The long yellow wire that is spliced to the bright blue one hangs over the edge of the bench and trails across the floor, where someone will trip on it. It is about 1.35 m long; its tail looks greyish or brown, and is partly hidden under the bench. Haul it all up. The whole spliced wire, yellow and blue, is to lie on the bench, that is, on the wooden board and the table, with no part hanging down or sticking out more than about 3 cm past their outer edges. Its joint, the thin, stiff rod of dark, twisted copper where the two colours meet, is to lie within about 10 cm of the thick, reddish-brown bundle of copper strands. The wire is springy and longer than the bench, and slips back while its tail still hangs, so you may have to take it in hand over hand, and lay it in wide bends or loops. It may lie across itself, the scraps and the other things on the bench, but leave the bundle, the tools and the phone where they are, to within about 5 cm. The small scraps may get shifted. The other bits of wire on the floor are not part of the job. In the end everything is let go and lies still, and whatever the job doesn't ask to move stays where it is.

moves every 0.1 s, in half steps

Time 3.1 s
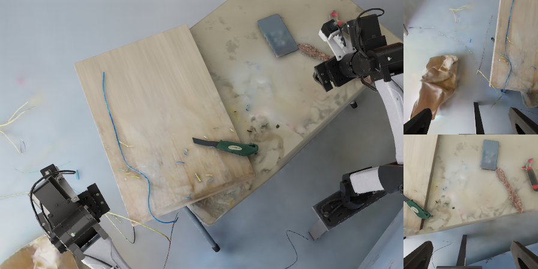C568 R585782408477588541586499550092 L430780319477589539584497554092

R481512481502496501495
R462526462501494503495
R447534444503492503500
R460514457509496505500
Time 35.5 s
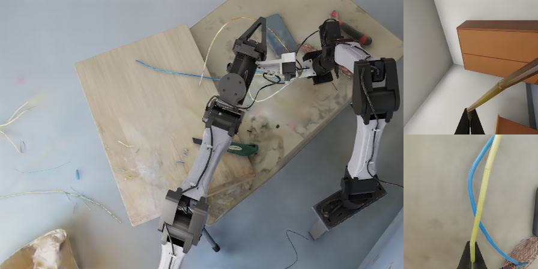C568 R589861449476595519475475594001 L539742420535463586522593531002

L481424475528490491499
L470422475527488490499
L467426478524488491499
L467428478522488491499
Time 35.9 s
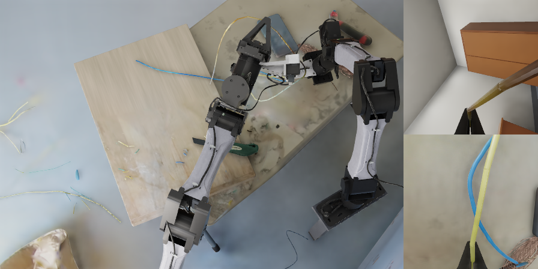C568 R589861449476595519475475594001 L540739419535459584522591535002

L470438482518490491499
L472456489513490492499
L478474495506492494499
L484486499503494497499
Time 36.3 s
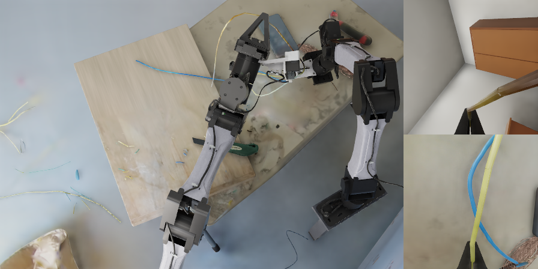C568 R589861449476595519475475594001 L538733417531452582524587542002

L489492501
L494496500
hold
hold
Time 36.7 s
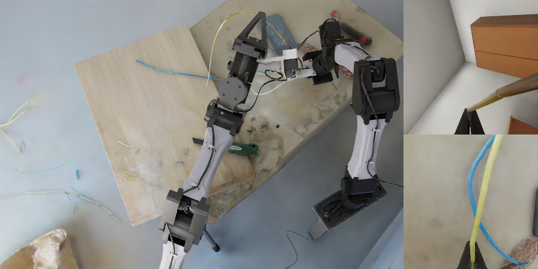C568 R589861449476595519475475594001 L536732418530451582524587543002

L503498497
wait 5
L487526500486500504499
L473554504474496508499
L468564506470496509499
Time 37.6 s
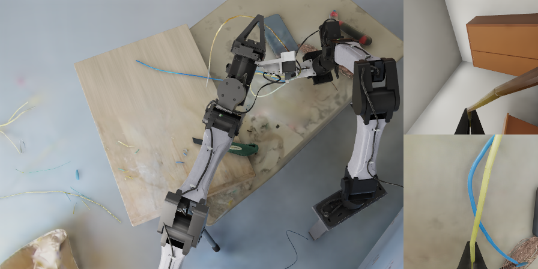C568 R589861449476595519475475594001 L535736418530457585521590538002

L461570508465494509499
L459578509461494508499
L466576508464496507499
L463584509460496508499
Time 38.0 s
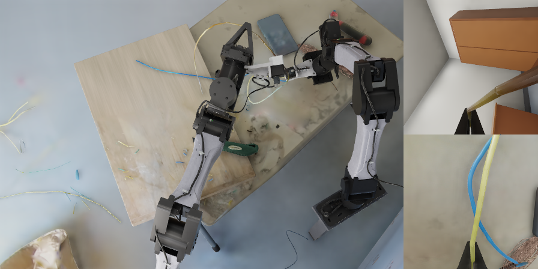C568 R589861449476595519475475594001 L529745419528472592515596525002

L461590508458494507499
L466582506462496506499
L465586505458496505499
L463592504456496506499
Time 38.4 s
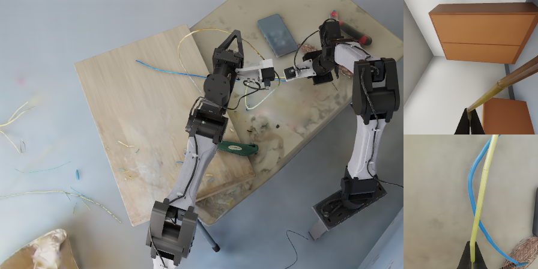C568 R589861449476595519475475594001 L524754420526487596510599511002

L468584502461496504499
L464590501458496505499
L462596500456496504499
L467588497461496504499
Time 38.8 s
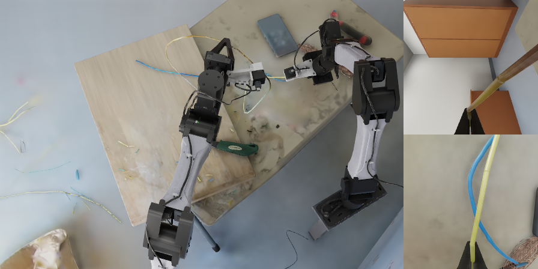C568 R589861449476595519475475594001 L517766421522507597504600491002

L461590496461496504499
L462592494459494503499
L462590494461496502499
L460594493460494501499
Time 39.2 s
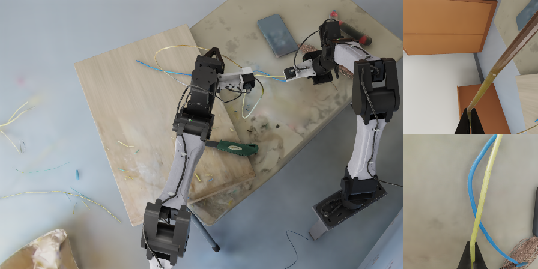C568 R589861449476595519475475594001 L510777421518524595501597475002

L458596494461494502499
L457602496460494501499
L456606498461494502499
L454612499461492502499
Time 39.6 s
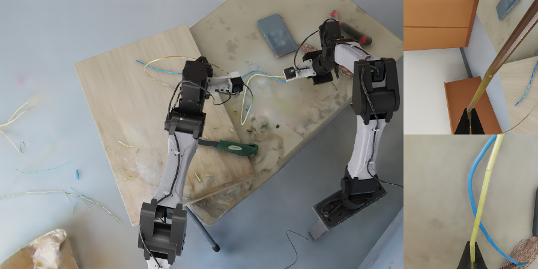C568 R589861449476595519475475594001 L502786420512538592500592461002

L456622500460492501499
L455630502460492501499
L454636499460492499499
L452634499462492500499
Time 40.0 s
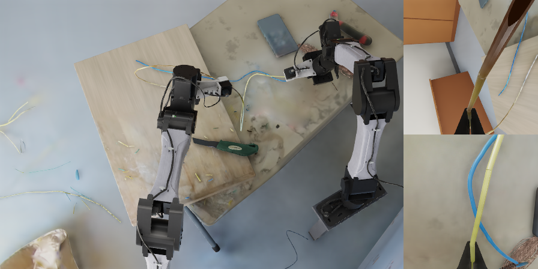C568 R589861449476595519475475594001 L494797420506551586501586449002

L451632494465492499499
L452634492466492499499
L453638489467492497499
L452648486465492497499
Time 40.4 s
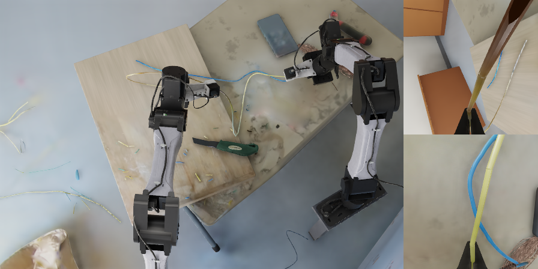C568 R589861449476595519475475594001 L486805420502557582503582443002

L449656483463492496499
L449656481463492496499
L451656477463492496499
L454652474465492497499
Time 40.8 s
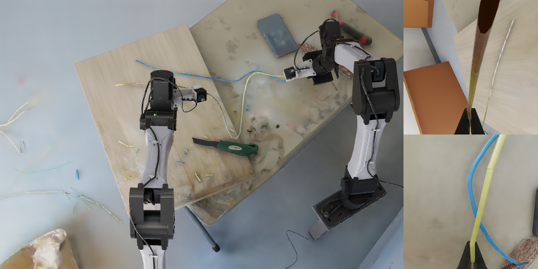C568 R589861449476595519475475594001 L477817419497564577506577436002

L456650473465492497499
L460652474466492495499
L464646475468494496499
L469640473470494496499
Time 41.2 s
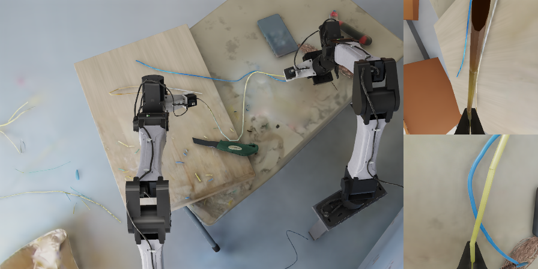C568 R589861449476595519475475594001 L469831418493571570510570429002

L480620472474496496499
L487608475476498496499
L491602476478498495499
L492600478478498495499
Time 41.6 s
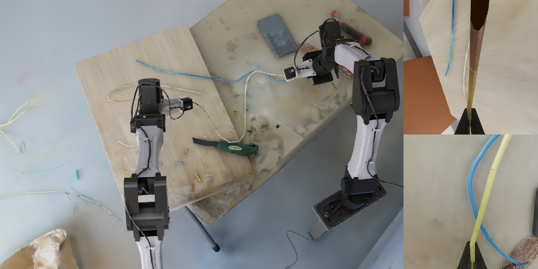C568 R589861449476595519475475594001 L466837417492574567511567427002

L492598478480498496499
L492592478480498496499
L494588479482500496499
L494586479482500496499
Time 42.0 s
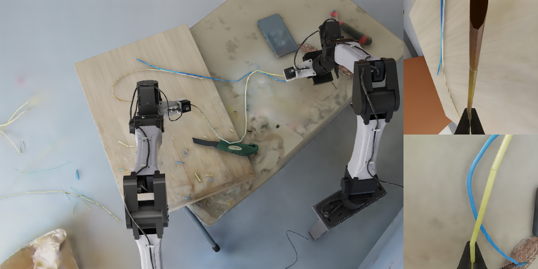C568 R589861449476595519475475594001 L465841417491576564512565425002

L494586479482500496499
L496584480482500496499
L500578481485500495499
L502572482485500495499
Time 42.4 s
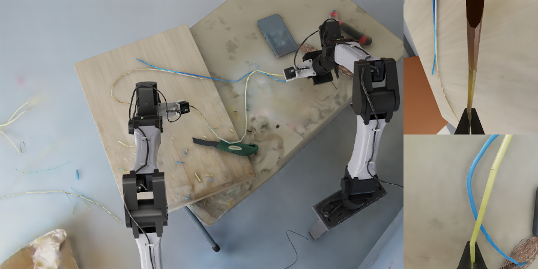C568 R589861449476595519475475594001 L464844416491577563513563424002

L504566482487500496499
L504566482487500496499
L502566482487500496499
L504566482487500496499
L503560484487500496499
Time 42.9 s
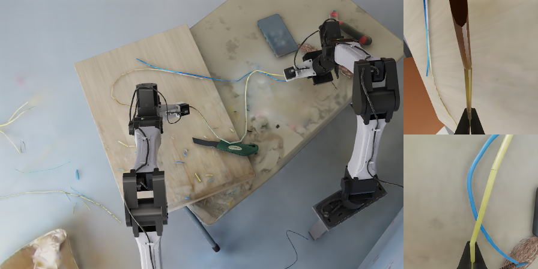C568 R589861449476595519475475594001 L464848415491579561513561422002

L503542486491500497499
L502516494
hold
L504494501
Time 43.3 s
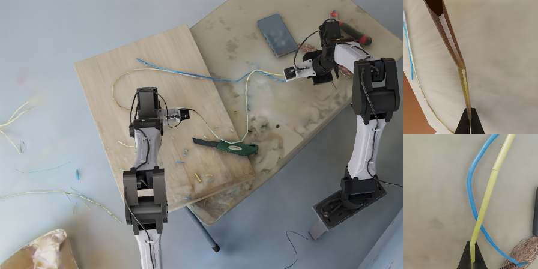C568 R589861449476595519475475594001 L463853414491581558513558420002

L504494501
L504494501
L504494501
L502494501
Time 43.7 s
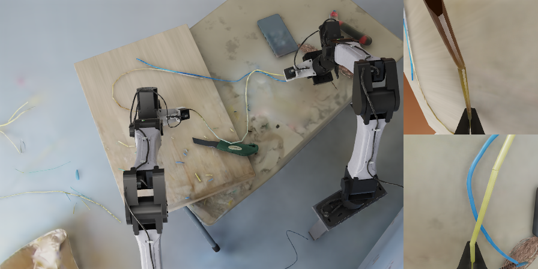C568 R589861449476595519475475594001 L464853414492581558513558420002

L502494501
L500494500
L500494500
L499494502
L499494502
L499494502
L499494502
L500494500
L500496500
L499494502
R501500498500500500527 L500496500500500500529
R501500498500500500527 L500496500500500500529
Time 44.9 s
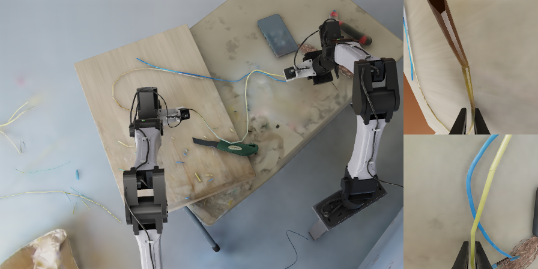C568 R589861449476595519475475594008 L464853414492581558514558420010

R501500498500500500519 L499496502500500500520
R499500497 L499502496
L502502494
L501502496
L499502496
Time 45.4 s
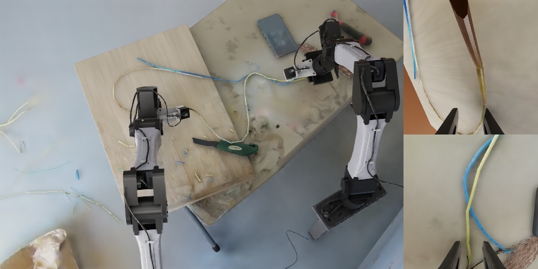C568 R589861449476595519475475594026 L464852415492581559514559421029

L501502496
hold
hold
hold
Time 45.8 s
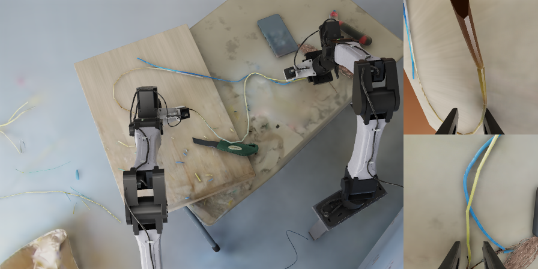C568 R589861449476595519475475594026 L464852414492581558514558420029

hold
hold
R510458489 L487468470
R522418480 L473436441
R531378470 L465402415
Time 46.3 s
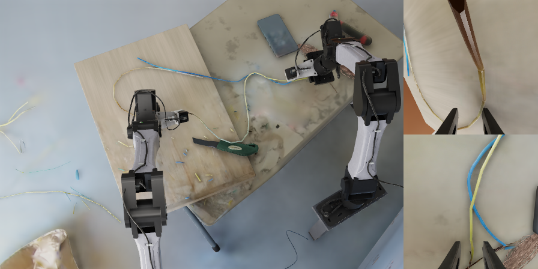C568 R589859448477595518475476594026 L463852410493583556515556418029

R535348465 L461370413506502502500
R531342458 L473358423509504503500
R527350450 L484368421508506503500
R525360437 L492386415501508503500
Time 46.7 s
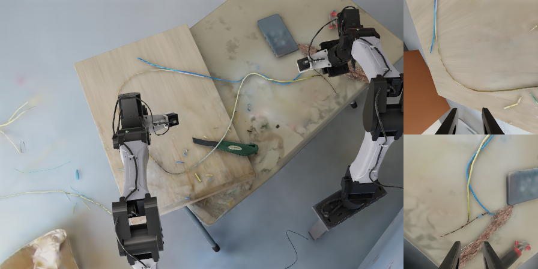C568 R595835443477595523476472593026 L457827396492580559517559421029

R523364430493496502500 L492398409499508504500
R522362427495496503500 L491398408497508503500
R521358425495496503500 L491398406497506503500
R514398439495496503500 L497432434497506503500
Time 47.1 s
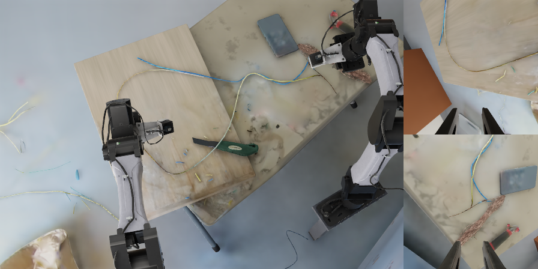C568 R599818437478595523476472593026 L455811385492581559517559421029

R504438455494496504500 L501464465497508503500
R497476465492498504500 L504486489499508504500
R495486477494498504500 L500494500501506504500
R496484486 L498490506505506504500
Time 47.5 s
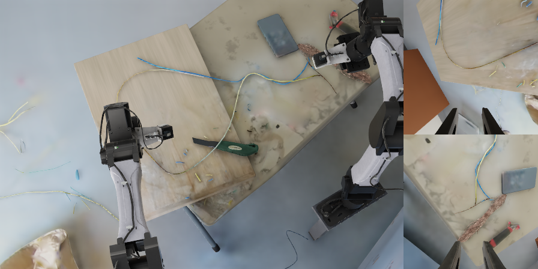C568 R600813433478595521476474593026 L455808379493583556517556419029

R496484488 L497488509507506504500
R496482492 L497488509507504504500
R499482497 L497488509505504504500
R499484502 L497488509506502502500
